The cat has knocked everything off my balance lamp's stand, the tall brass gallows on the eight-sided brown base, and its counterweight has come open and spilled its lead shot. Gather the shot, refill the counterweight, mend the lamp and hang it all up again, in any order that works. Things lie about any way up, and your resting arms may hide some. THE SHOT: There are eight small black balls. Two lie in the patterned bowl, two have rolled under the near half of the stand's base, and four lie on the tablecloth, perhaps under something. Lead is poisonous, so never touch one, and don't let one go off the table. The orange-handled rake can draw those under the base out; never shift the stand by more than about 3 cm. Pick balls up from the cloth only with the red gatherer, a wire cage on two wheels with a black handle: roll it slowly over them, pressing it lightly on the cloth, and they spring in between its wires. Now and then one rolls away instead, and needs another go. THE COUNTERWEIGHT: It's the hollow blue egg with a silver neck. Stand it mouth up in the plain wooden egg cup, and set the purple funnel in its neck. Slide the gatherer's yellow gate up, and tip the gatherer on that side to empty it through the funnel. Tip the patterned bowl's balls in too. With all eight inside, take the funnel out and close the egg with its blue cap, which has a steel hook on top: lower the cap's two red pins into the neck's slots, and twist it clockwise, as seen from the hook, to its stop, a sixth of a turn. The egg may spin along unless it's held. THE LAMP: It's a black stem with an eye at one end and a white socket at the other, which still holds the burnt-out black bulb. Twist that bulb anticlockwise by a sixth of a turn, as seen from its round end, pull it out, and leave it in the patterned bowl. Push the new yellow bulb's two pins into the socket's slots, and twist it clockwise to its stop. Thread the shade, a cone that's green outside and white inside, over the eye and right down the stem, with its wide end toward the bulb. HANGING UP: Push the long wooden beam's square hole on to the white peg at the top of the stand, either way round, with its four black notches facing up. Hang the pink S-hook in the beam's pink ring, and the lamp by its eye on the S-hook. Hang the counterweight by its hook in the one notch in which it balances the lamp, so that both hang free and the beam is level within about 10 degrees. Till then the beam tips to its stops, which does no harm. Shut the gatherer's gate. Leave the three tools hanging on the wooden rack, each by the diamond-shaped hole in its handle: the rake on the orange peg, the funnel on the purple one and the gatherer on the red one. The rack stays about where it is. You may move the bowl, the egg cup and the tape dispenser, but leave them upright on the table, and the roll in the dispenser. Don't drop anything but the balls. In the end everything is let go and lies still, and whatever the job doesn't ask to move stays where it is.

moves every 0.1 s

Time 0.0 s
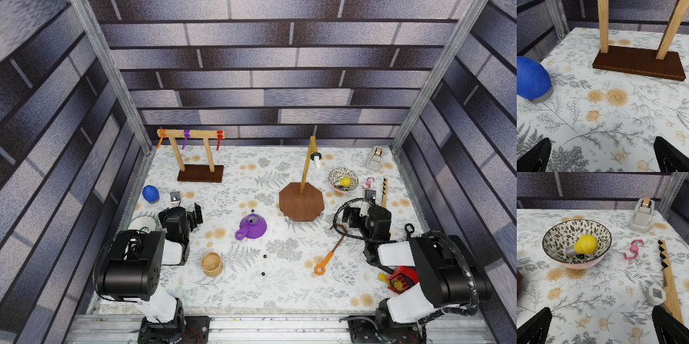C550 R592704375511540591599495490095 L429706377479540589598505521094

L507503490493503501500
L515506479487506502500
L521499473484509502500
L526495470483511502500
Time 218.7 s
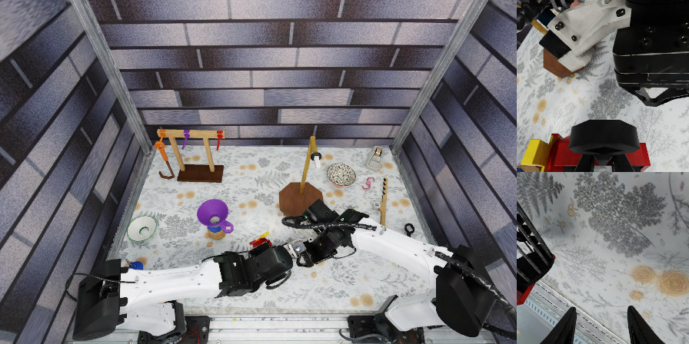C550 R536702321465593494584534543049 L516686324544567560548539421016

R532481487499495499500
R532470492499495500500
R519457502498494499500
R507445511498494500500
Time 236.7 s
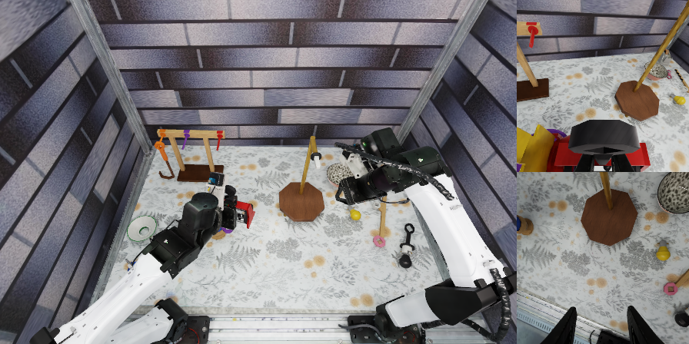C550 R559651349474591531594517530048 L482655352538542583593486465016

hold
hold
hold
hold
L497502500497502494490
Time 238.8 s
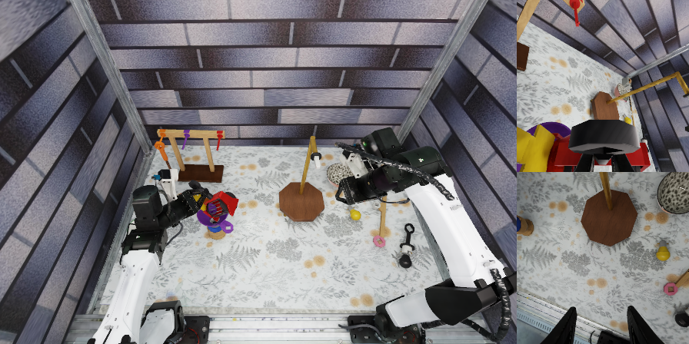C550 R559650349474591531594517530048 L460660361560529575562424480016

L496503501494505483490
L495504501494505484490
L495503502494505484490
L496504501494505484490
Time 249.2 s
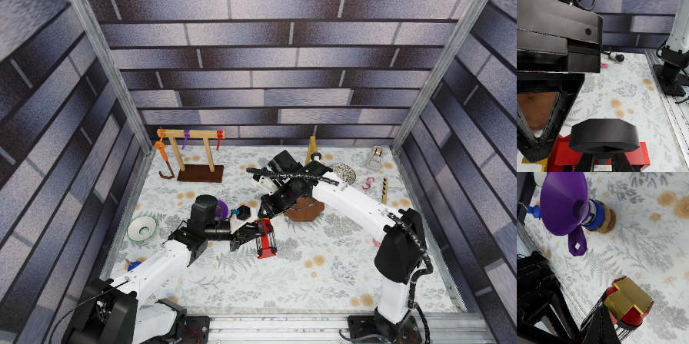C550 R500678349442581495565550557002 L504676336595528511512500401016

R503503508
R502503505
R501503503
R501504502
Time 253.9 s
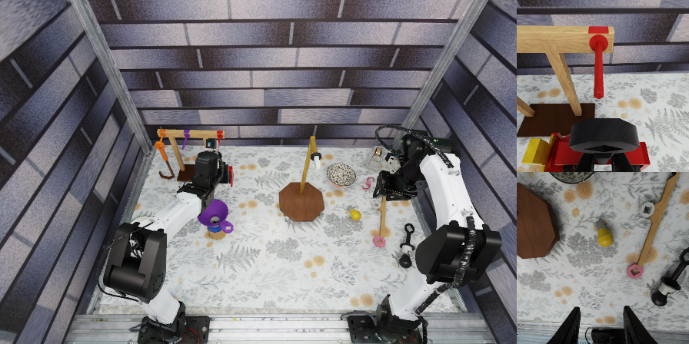C550 R598674362485598511597517483042 L464674402506544590600500494016

R542545522495507500500 L495500502500497501490
R542546522496508500500 L497500501
R538547521497507500500
R534547519498507500500
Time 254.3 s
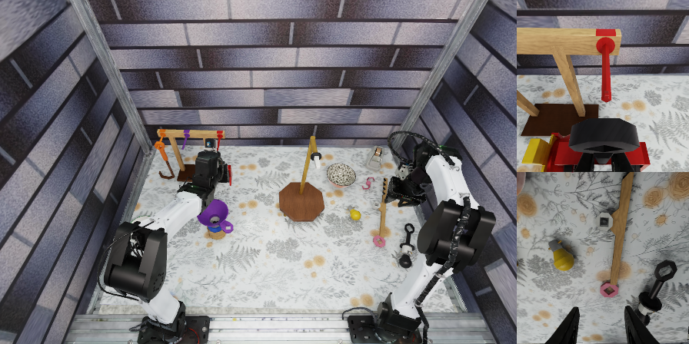C550 R615691366489599505595512470043 L463674403504543590600500496016

R524539518500505501500
R515532518502504501500
R502524513502502502500
R492520509502500503500
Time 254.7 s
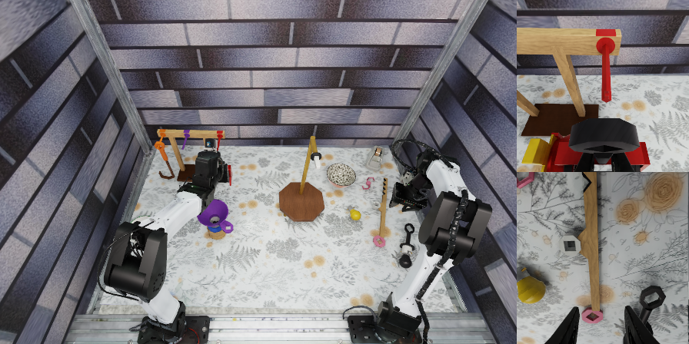C550 R624703369492600504593509465043 L463674403504543590600500496016

R488512506501499504500
R487505506501499504500
R487500506501499504500
R487498505501499504500
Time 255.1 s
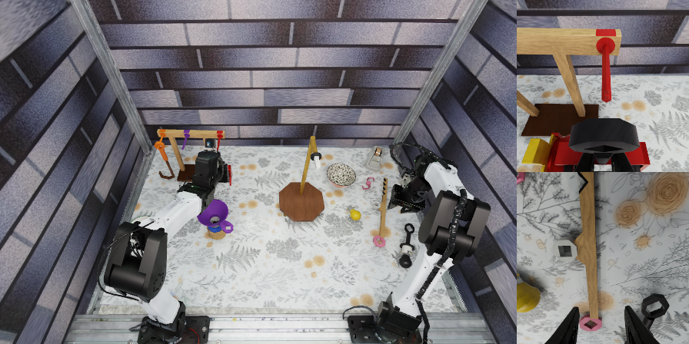C550 R624705369492600504593509465043 L463674403504543590600500496016

R486498504501499504500
R486498504501499505500
R488498503501499504500
R490498502501500504500
R491499502500500503500
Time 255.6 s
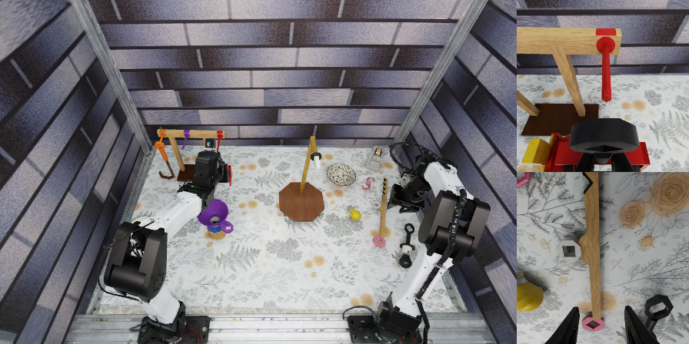C550 R623705370490599505593511465043 L463674403504544590600500496016

R493499501
R496499500
hold
hold
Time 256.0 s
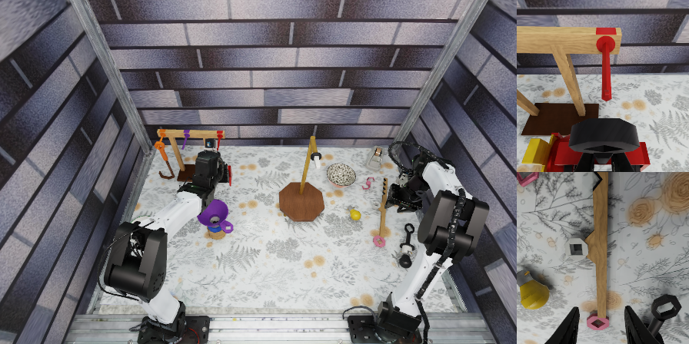C550 R621705370488599505593512465043 L463674403503544590600500496016

hold
hold
R502499501
R502499501
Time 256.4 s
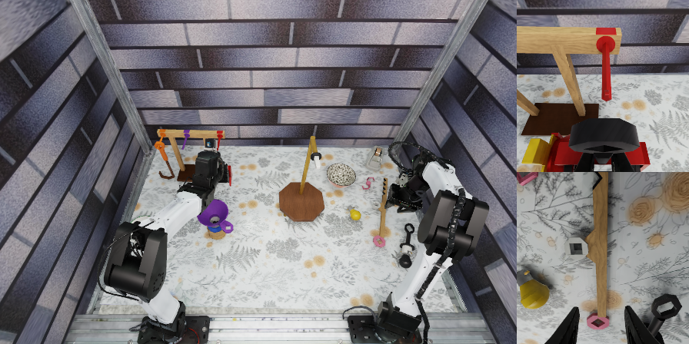C550 R621705370488599504593513465043 L463674403503544590600500496016

R501499501
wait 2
L501500503
L501500507
L502499507
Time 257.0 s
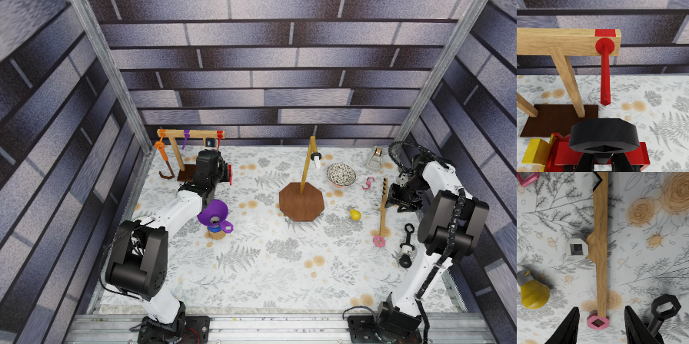C550 R621705370488599505593513465043 L463674404504544590600500496016

L501500507501500500490
L501500506
L501501507
L502499507
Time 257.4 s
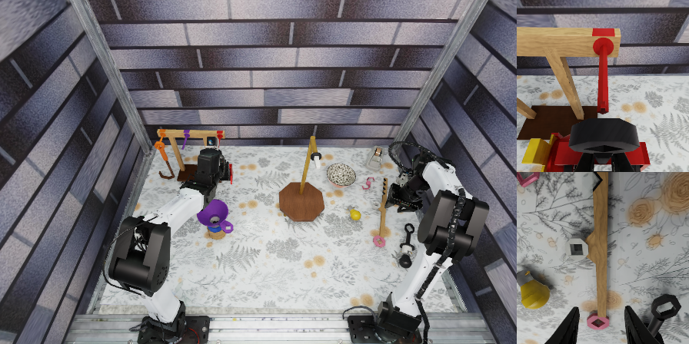C550 R621705370488599505593513465043 L464675406503544590600500496016

L501497506
L501496505
L501496503
L500496502
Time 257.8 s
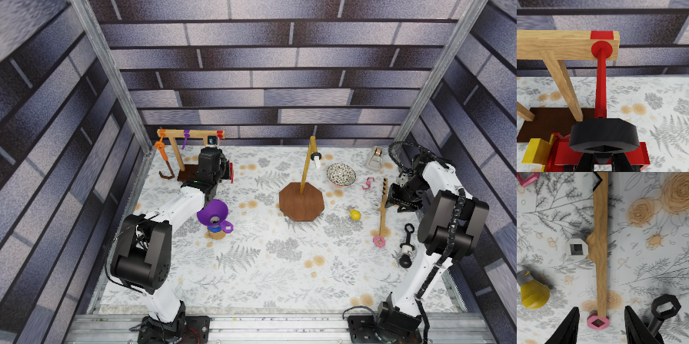C550 R621705370488599505593513465043 L464675407504544590600500496016

L500497502
L500497502
L500497501
L500497501
L500497501
L500497501
L500498501
hold
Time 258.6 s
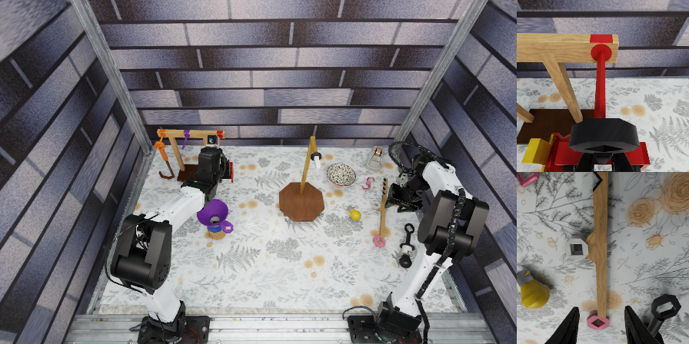C550 R621705370488599505593513465043 L464674407504543590600500496016

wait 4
L498500496
L497500492
L497501492
L497501491
L496501490
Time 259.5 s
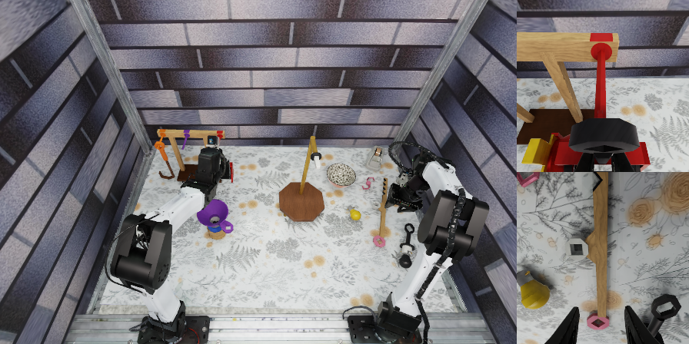C550 R621705370488599505593513465043 L464675407504543590600500496016

L497499493
L498497497
L499495499
L499495500
L499495501
L499495501
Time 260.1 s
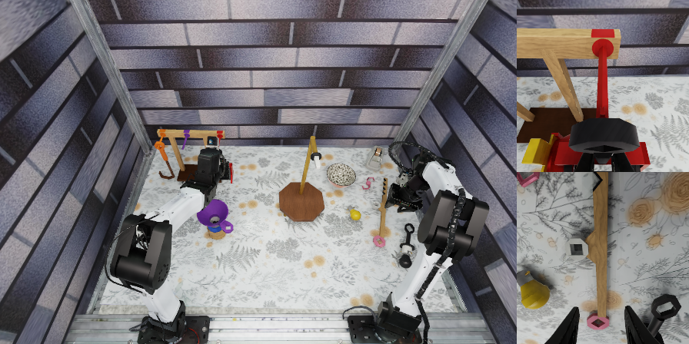C550 R621705370488599505593513465043 L464675407504544590600500496016

L499495502
L500496501
L500497501
hold
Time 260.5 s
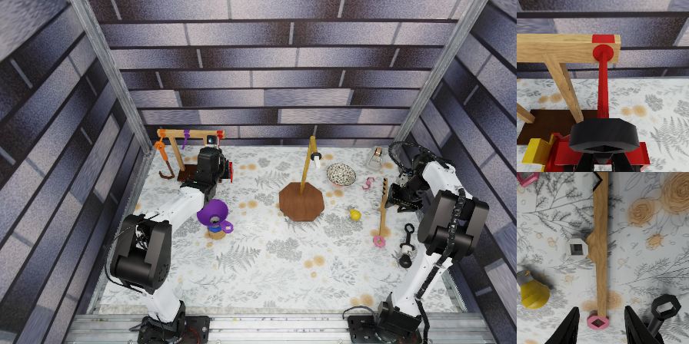C550 R621705370488599505593513465043 L464674407504543590600500496016

hold
hold
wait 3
L499501501
L499501503
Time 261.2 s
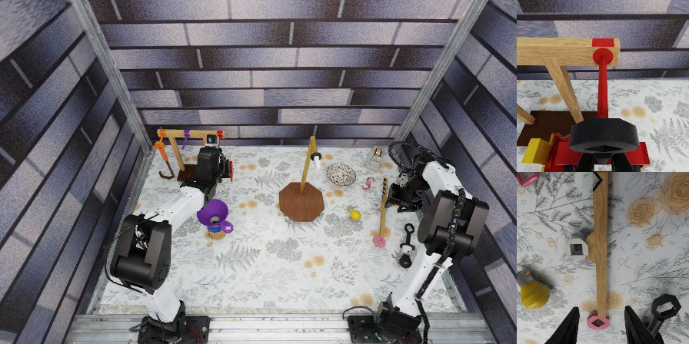C550 R621705370488599505593513465044 L464673408504542591600500496016

L500502505
L500504505
L500506504
L499506504
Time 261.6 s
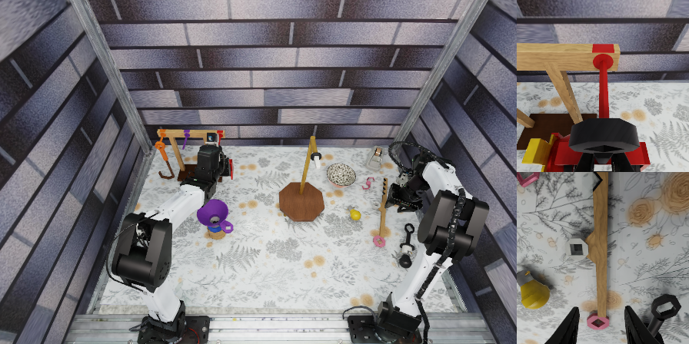C550 R621705370488599505593513465044 L464673409504542591600500495016

L499506503
L499506503
L498506502
L498506501
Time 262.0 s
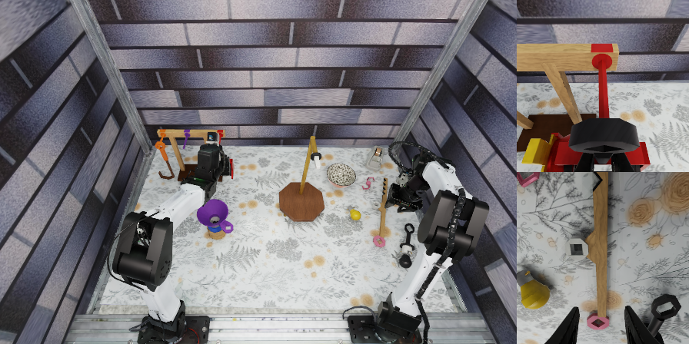C550 R621705370488599505593513465044 L464673410505542591600500495016

L498506501
L498506501
L498506501
L498505500
L499503499
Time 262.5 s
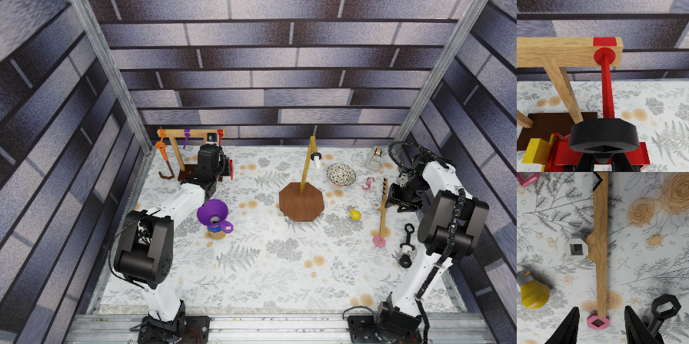C550 R621705370488599505593513465044 L464674410504543590600500495016

hold
L501498498
L501499498
L501498498
L501499498
L501499498
L500499499
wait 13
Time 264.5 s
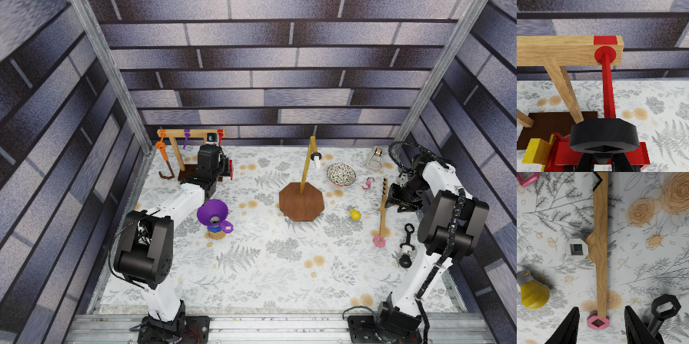C550 R621705370488599505593512465044 L464675410504543590600500495016

hold
L500499495
L500499492
L500499490
L499500491
L500502491
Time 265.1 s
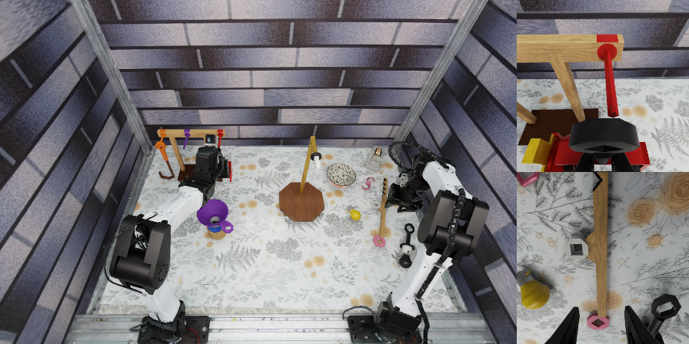C550 R621705370488599505593512465044 L463674407504543590600500495016

L500503493
L501502494
L502500495
L502499496
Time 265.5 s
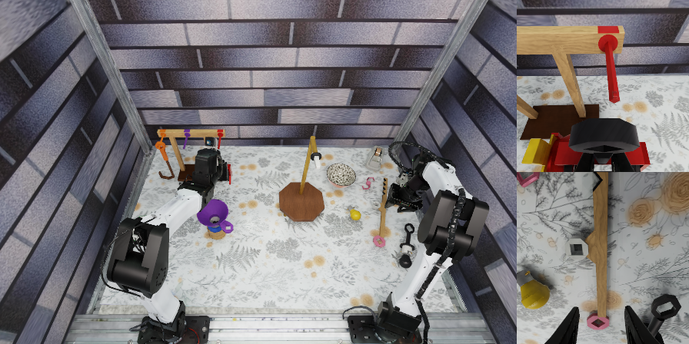C550 R621705370488599505593512465044 L463675405504544590600500495016

L502499498
L502499500
hold
hold
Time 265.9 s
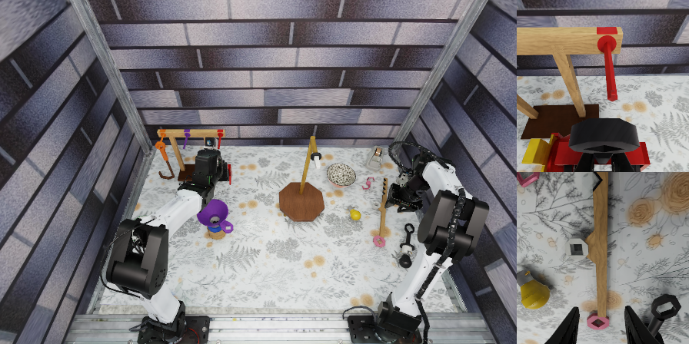C550 R621705370488599505593512465044 L463674405504544590600501495016

hold
hold
hold
hold
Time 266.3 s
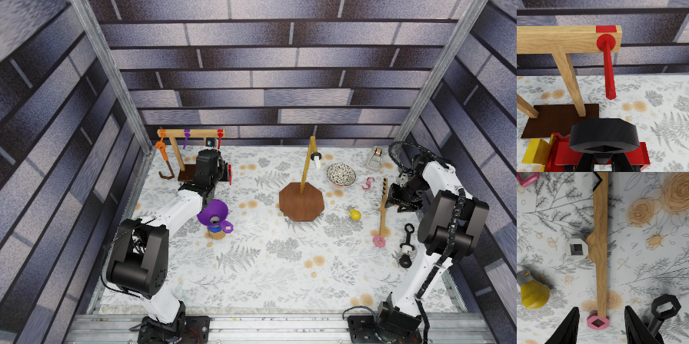C550 R621705370488599505593512465044 L463674405504544590600501495016

hold
hold
hold
hold
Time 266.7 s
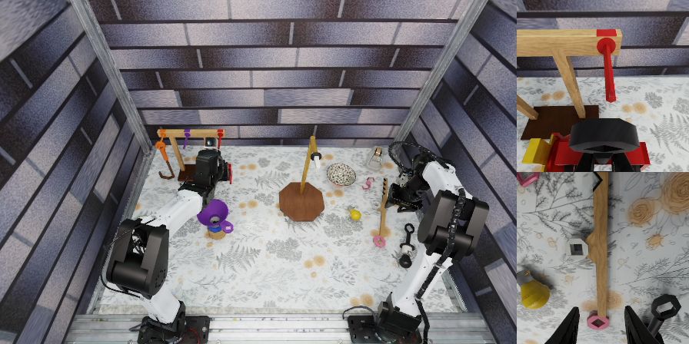C550 R621705370488599505593512465044 L463674405504543590600500496016

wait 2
L501503503
L502503506499499500490
L502503509
L503502511
L503499513500498500490
L503497512
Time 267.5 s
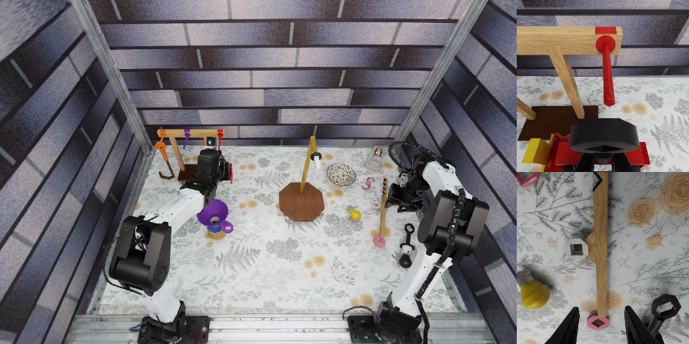C550 R621705370488599505593512465044 L464675406503543590600500497016

L503497510
L502499509
L502500509
L501500508
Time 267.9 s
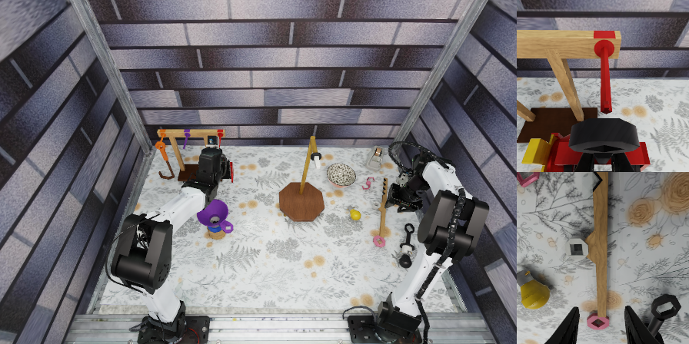C550 R621705370488599505593512465044 L464675407502543590600500497016

L501499507
L501498506
L501498506
L501498506
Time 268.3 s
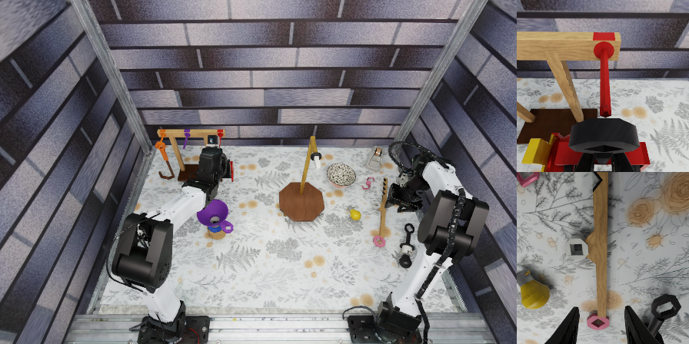C550 R621705370488599505593512465044 L465674408502542591600500498016

L501500505
L500502502
L500504500
L500503499
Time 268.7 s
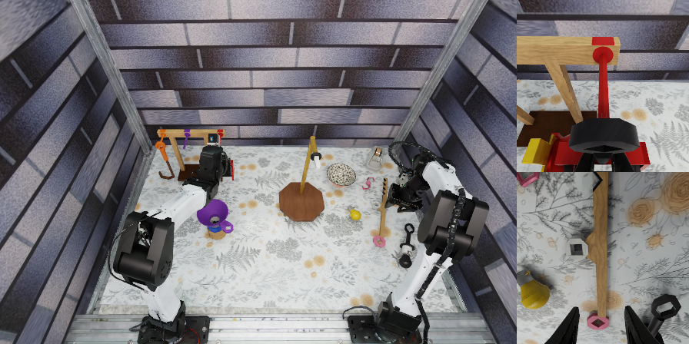C550 R621705370488599505593512465044 L465674409502542590600500498016

hold
hold
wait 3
L500499502
L500499504500499499490
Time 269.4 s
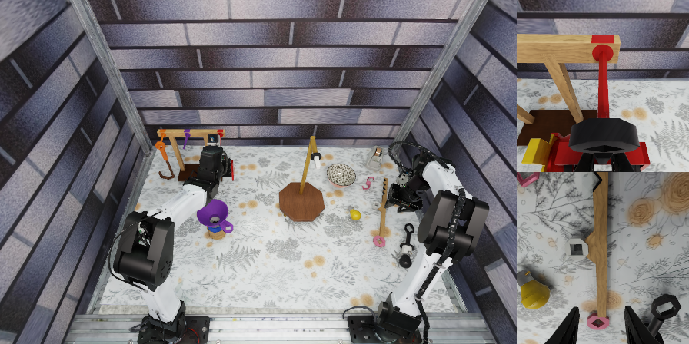C550 R621705370488599505593512465044 L465674409502543590600500498016

L500499506
L500500506
L499501504
L499501503
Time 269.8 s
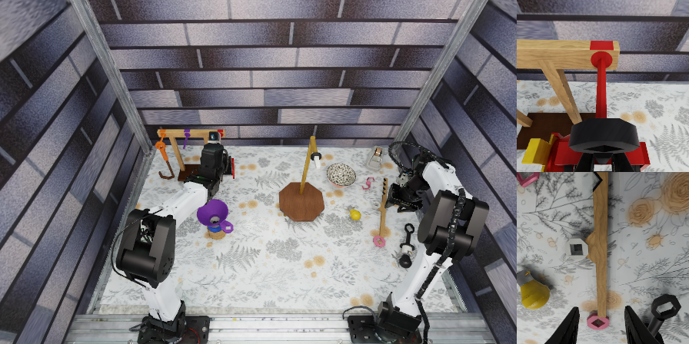C550 R621705370488599505593512465044 L465674411502543590600499498016

L498501502
L498501503
L498501502
L498501501
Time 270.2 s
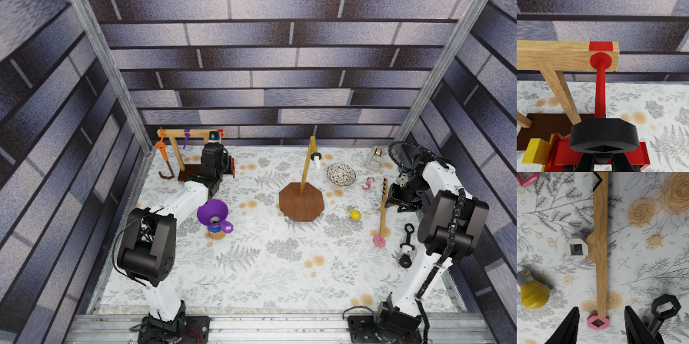C550 R621705370488599505593512465044 L465674412502543590600499498016

L497501500
L498500500
L498500500
hold
L499500503
L499501506
L499501509
L500501511
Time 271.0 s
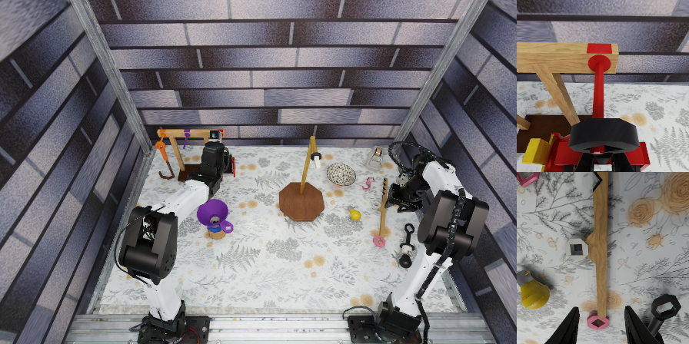C550 R621705370488599505593512465044 L466674413502543590600499498016

L499501508
L498500507
L499500507
L499500508
